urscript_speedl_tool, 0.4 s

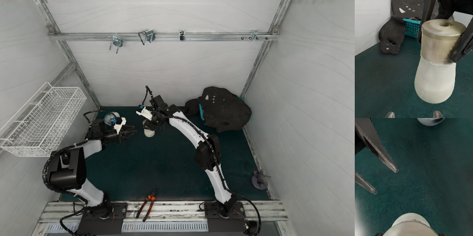R -172 670 528, -64 73 23, 35 1 94, 46. L -256 705 515, 87 18 46, 47 -4 -88, 36. Camera 883, 0 76 65, 100 0 0

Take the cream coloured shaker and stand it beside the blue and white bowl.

speedl(in_tool([-0.001, 0.000, 0.003, 0.00, 0.00, 0.00]), a=5) # right
rq_move(251) # right
speedl(in_tool([0.011, 0.021, 0.017, -0.15, 0.13, 0.06]), a=5) # left
rq_move(156) # left
